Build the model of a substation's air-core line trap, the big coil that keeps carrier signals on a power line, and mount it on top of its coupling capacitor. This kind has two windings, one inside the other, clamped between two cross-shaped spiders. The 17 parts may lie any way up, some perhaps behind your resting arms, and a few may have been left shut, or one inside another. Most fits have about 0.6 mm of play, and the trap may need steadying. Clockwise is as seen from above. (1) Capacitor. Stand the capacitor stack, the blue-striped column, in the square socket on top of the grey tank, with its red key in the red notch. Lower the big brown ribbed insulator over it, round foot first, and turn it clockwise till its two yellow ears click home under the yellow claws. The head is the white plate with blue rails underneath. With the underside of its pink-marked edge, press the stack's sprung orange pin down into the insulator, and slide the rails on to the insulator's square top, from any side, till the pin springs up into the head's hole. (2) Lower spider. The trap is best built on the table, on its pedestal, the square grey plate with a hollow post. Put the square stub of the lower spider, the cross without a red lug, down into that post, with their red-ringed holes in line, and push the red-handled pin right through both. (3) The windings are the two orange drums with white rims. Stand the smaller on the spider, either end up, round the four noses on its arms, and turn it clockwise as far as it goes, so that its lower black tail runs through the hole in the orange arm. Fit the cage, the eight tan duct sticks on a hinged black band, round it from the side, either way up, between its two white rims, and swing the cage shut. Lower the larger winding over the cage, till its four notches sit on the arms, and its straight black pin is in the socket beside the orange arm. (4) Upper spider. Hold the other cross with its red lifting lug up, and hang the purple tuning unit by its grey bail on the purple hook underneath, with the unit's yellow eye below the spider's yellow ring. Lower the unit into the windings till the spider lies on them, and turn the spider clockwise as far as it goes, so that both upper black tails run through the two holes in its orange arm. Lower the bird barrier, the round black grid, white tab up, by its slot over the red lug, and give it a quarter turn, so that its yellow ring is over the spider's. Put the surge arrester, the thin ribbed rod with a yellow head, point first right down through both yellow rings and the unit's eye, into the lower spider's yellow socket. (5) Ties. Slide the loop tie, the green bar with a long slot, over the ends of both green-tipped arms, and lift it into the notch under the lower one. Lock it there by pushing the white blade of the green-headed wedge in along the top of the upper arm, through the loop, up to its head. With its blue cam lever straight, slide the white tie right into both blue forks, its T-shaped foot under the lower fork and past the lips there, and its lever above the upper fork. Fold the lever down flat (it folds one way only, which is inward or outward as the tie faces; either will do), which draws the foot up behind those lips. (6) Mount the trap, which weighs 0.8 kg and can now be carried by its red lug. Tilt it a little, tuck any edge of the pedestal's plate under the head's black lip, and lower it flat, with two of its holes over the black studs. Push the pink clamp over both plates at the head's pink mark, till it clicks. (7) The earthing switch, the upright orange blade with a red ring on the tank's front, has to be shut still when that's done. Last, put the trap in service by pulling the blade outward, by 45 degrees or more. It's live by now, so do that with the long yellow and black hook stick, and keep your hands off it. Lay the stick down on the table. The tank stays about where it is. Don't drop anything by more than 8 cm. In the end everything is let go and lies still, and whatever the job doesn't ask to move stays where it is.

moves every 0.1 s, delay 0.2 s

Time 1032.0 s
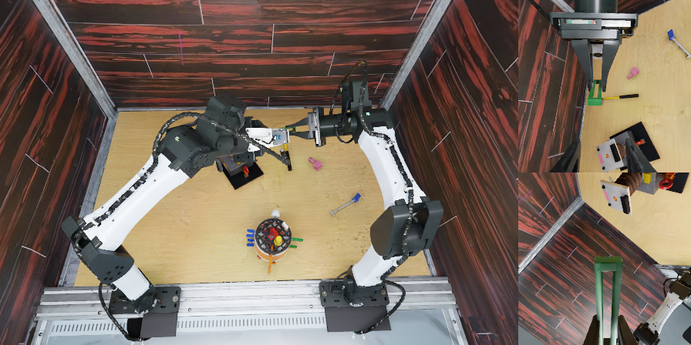C559 R523658378411540520511563423015 L508647364562558554511561422041

L506483502504501495500
L506483502504501495500
L505485502504501495500
L504490502503501496500
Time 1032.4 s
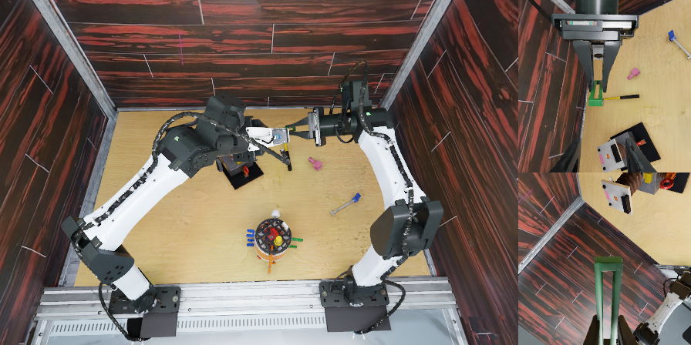C559 R522657378411540520511563423015 L508646364562557554511562422041

L503495501
L502497500
L501498499
hold
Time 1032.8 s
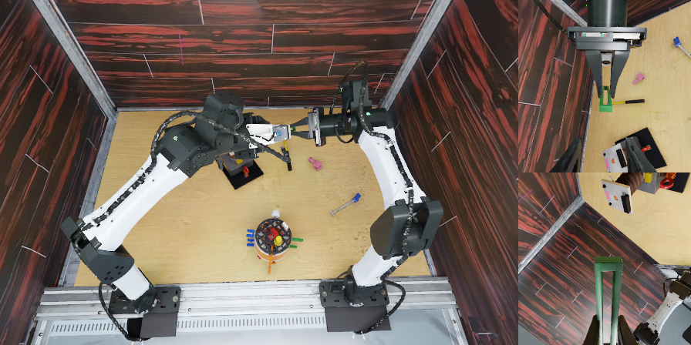C559 R522657378411540520511563423015 L509643364564553556513564424041

hold
L503501500
L505503501
L506504502
L507507503
L508510504
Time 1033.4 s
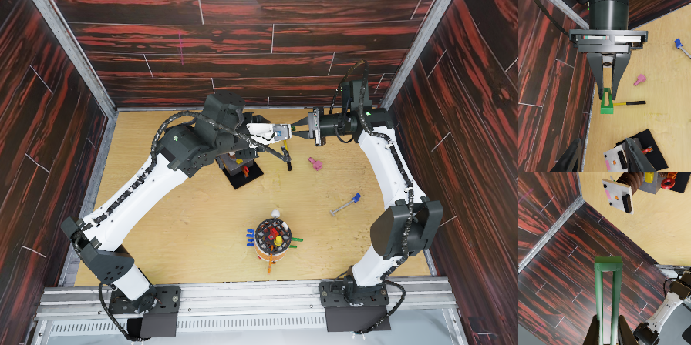C559 R522657378411540520511563423015 L510642365564552556513564425041

L507510504
L507509505
L507509505
L506509505
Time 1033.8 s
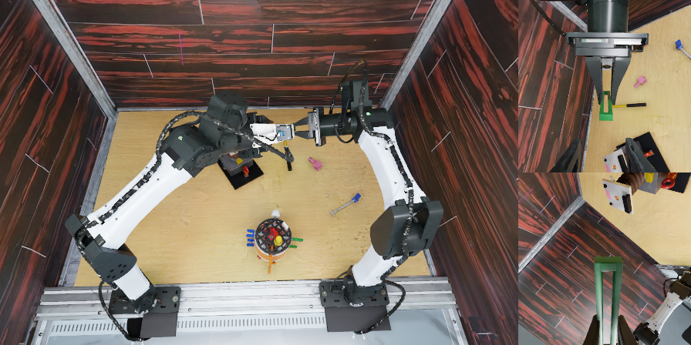C559 R522657378411540520511563424015 L511643365565552556513565425041

L506508505
L506507506
L505506505
L506506506
